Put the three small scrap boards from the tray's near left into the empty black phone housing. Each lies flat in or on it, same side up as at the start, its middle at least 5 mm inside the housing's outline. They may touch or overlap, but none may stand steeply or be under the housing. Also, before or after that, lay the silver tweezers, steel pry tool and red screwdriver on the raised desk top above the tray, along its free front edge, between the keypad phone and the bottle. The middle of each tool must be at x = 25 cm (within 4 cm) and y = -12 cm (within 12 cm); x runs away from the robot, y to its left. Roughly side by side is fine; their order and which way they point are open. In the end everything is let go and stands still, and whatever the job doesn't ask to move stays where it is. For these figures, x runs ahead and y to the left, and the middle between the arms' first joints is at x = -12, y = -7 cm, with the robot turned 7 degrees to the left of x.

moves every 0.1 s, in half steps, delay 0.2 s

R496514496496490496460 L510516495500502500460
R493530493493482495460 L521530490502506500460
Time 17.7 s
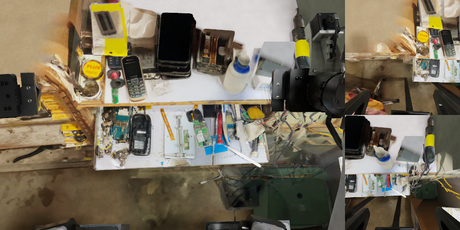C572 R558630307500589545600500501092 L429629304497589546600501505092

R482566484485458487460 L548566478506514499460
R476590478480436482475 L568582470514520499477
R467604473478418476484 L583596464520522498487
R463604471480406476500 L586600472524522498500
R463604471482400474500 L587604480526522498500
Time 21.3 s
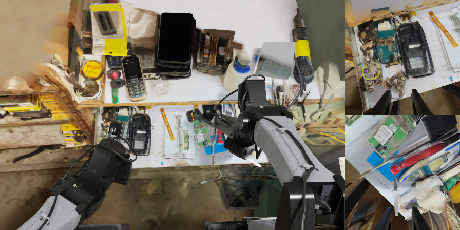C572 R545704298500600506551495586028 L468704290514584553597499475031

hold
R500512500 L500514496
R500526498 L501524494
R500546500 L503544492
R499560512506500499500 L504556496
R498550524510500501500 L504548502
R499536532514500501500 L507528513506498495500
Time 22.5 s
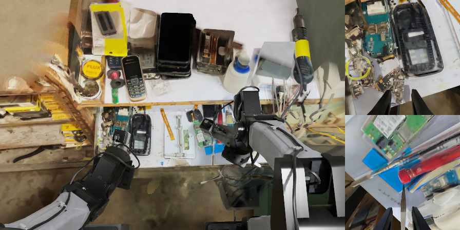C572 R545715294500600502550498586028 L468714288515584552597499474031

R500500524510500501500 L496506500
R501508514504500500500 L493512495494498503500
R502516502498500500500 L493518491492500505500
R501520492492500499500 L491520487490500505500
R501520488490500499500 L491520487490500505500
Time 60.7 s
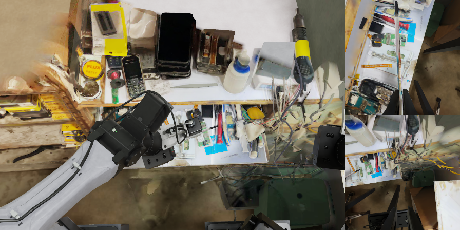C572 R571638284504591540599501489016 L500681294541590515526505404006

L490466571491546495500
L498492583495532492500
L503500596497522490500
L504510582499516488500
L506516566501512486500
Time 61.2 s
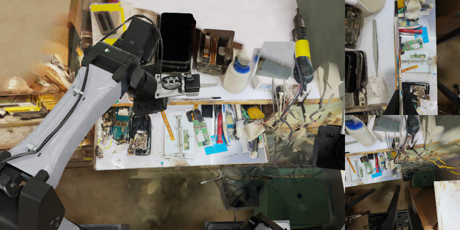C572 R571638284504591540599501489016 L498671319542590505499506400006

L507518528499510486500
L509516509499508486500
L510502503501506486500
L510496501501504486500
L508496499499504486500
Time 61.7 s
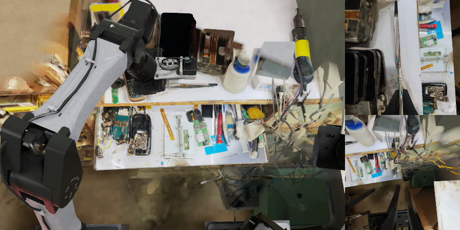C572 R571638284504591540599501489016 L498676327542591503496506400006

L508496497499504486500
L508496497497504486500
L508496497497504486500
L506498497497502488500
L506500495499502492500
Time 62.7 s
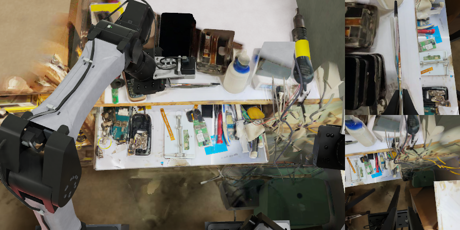C572 R571638284504591540599501489016 L499676327548588502494505400006

L498524498492500505500
L498532498490500505500
L498538498490500505500
L498530498492500505500
L498522498494500505500
L498514498
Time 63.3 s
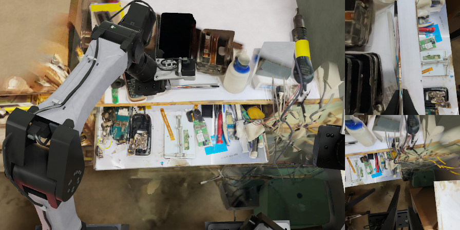C572 R571638284504591540599501489016 L499680327547588499494502400006

L500512498
L498510498
L498510498
L500510498
L498510498
L498508498
L498506498
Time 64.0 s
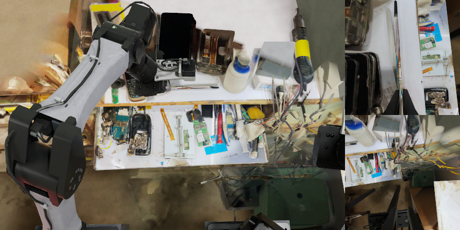C572 R571638284504591540599501489016 L499682327546589498494501400006

hold
hold
hold
L500500500500500502514
L500500500500500500508
L498500502
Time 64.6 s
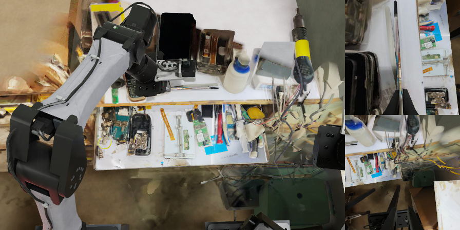C572 R571638284504591540599501489016 L499682327546589497494500400008

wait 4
L500486502504500500500
L500470502508500497500
L497442490514498499500
L494416478520498498500
L478412436517496508500
L466420397510496519500
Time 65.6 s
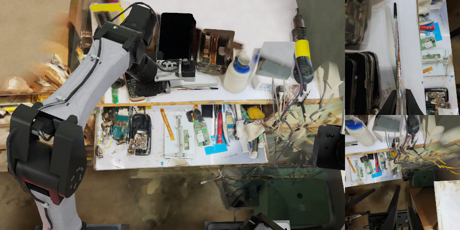C572 R571638284504591540599501489016 L498681327546589499494502400015

L454458366499494532500
L442494355490490539500
L425544384492486541500
L414574418498486538500
L418600463507488531500
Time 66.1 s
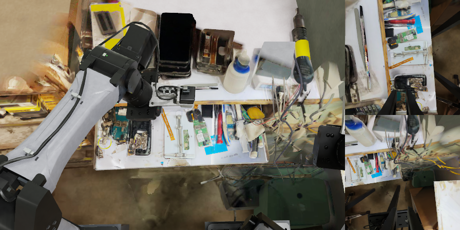C572 R571638284504591540599501489016 L493674308534594501493504400015

L432610500516492523500
L459608532523494512500
L475606553523494506500
L491594553520496502500
L498582544516498501500
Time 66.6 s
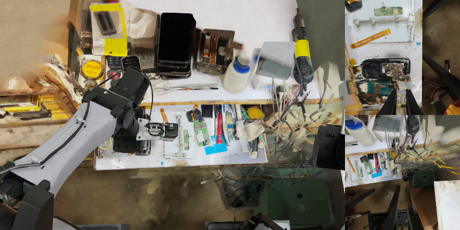C572 R571638284504591540599501489016 L479699297516599499497499400015

L499548532516500499500
L501526528514500499500
L498510520510498499500
L493504513508498499500
L491502507
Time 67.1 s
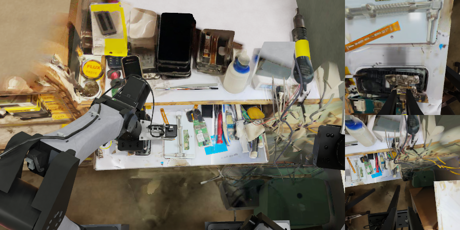C572 R571638284504591540599501489016 L480710302516599504497504400015

L490502503
L490500501
L490500501
L492498501
L494496503
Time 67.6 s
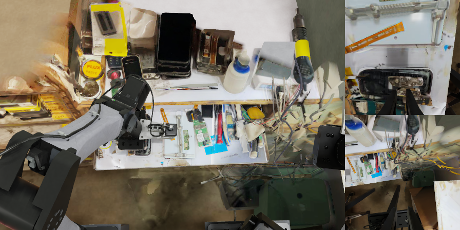C572 R571638284504591540599501489016 L480711303517598505497505400015

L498494502
L498494502
L500494502
L500494502
L502494502
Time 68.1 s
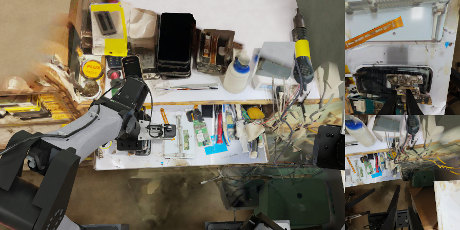C572 R571638284504591540599501489016 L478711302516599505497505400015

L502494502
L502494502
hold
hold
hold
hold
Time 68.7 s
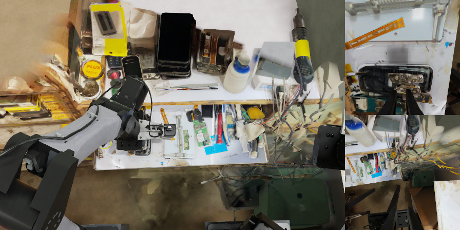C572 R571638284504591540599501489016 L479710303516599506498506400015

L500504500498500502540
L500508498496500502540
L500514496494500503522
L497522494492500503500
L497528490490500505500
L497534488488500505500
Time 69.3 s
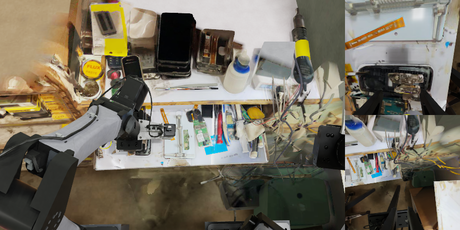C572 R571638284504591540599501489016 L478710303516599506498507400055

L495534486486500505500
L497530488488500505500
L497524492492500503500
L499520494492500503500
L499518494492500503500
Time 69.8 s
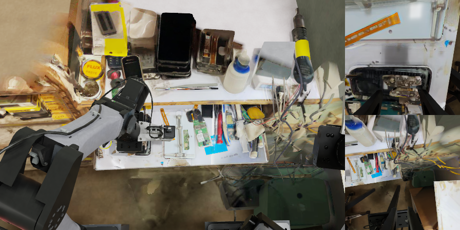C572 R571638284504591540599501489016 L478713301514599503497503400055

L499518494492500503500
L499518494494500503500
L499518494494500503500
L500514496
L500508500
hold
L502502502
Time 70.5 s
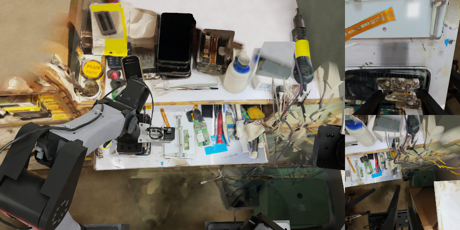C572 R571638284504591540599501489016 L477715300513599500497501400055

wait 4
L502502500500500500495
L500502500498500500495
L500502500498500500494
L500502500498500500494
L500502498500500500494
L500502496500500500494
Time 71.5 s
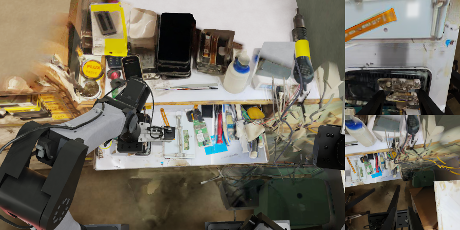C572 R571638284504591540599501489016 L478715301513599500497500400049

L497502494500500500494
L498502496500500500494
L498502496500500500494
L500502496500500500495
L498502496498500500495
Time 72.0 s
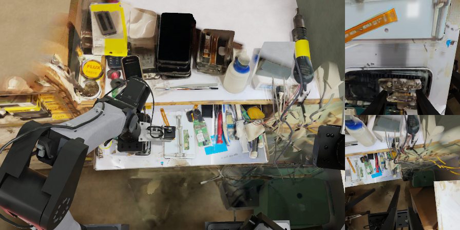C572 R571638284504591540599501489016 L478715301513599500497500400042

L500494498502500500507
L502488502504500498500
L502484502506500497500
L500478500508500497500
L502472498508500503500
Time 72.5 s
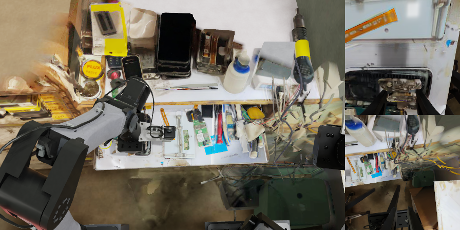C572 R571638284504591540599501489016 L478715301513599500497500400042

L504464498509500511500
L512462503507498528500
L518460504504498540500
L519464510502494544500
L507482505498492546500
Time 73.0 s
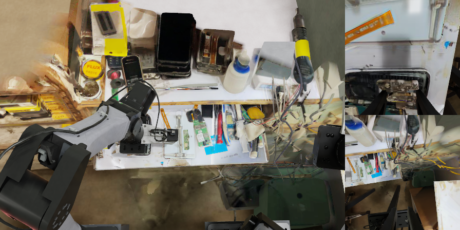C572 R571638284504591540599501489016 L480714301507600503495504400042

L485496491494490539500
L477496488495490529500
L479488492496492518500
L488482497499494512500
L492482499499496510500
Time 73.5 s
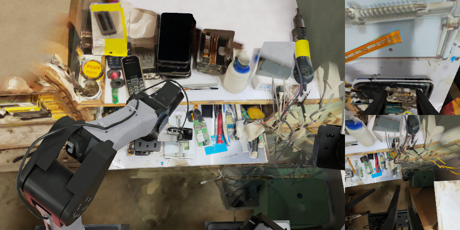C572 R571638284504591540599501489016 L483714302488599504496503400042

L494482497499498508500
L496482496499500506500
L496482496497500506500
L498484496499500506500
L496488496
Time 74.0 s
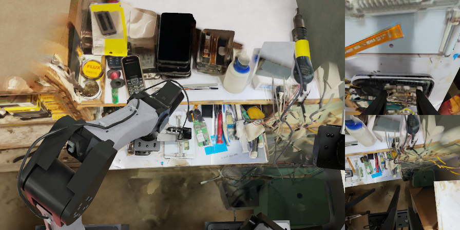C572 R571638284504591540599501489016 L482713302486599504497503400042

L495494494
L496496496
hold
hold
L502498504
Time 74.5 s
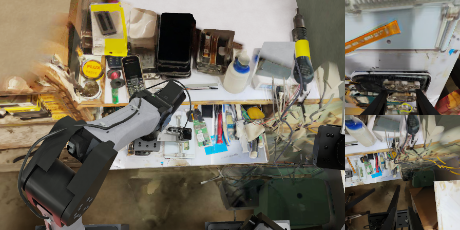C572 R571638284504591540599501489016 L482712302483599502497502400042

L502498504
L502498504
L502498504
L502498504
L502498504
L502498504
L504502502500500498500
L506506499498500500500
L504510498
L502514496496500502500
L499518492
L499518492494500503500
L499518492494500503500
L499518492494500503500
L499518492494500503500
L499518492
L501514494
